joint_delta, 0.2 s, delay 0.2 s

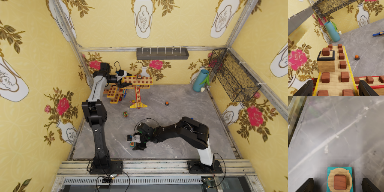R joints 64 117 60 7 -23 -25, 146 143 14, -11 69 -72, 99 14 -2, 63. L joints 2 128 130 -59 75 83, 495 163 315, 18 -96 -22, -89 -7 -45, 62. Camera -141 58 882, 65 1 -76, 0 -100 -2

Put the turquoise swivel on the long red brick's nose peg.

R505506510513514508486 L500500500500500500459
